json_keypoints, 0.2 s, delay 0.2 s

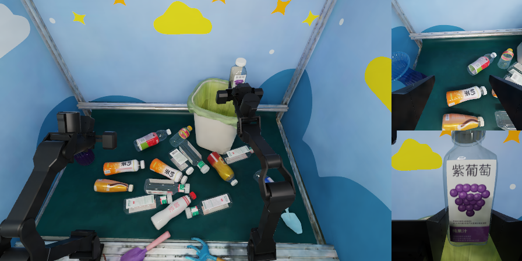R 575 -237 366, 98 11 16, 11 -99 0, 44. L 347 300 279, 76 -1 -65, -3 -100 -2, 86. Camera -139 -67 889, 65 0 -76, 1 -100 1
{"right": {"points": [457.5, -250.5, 346.6, 571.5, -205.4, 366.1, 578.7, -268.7, 366.1]}, "left": {"points": [255.8, 302.1, 357.4, 345.1, 247.6, 278.3, 348.5, 353.3, 280.0]}}

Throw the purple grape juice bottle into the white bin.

{"right": {"points": [457.4, -250.4, 349.5, 569.6, -187.8, 369.3, 580.5, -287.3, 369.3]}, "left": {"points": [255.8, 302.0, 357.4, 345.2, 247.5, 278.3, 348.5, 353.5, 280.1]}}
